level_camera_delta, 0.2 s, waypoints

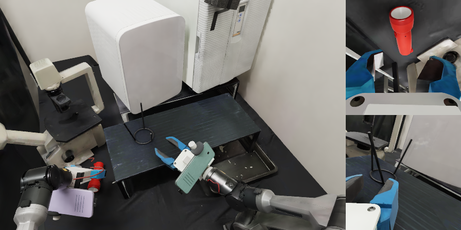R -31 650 465, -72 6 69, 64 -33 69, 44. L -300 737 414, -4 87 50, -99 -8 6, 66. Camera 839, 0 73 69, 100 0 0

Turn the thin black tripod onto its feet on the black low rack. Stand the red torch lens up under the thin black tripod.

R498496501502500500499 L498511502495495496499
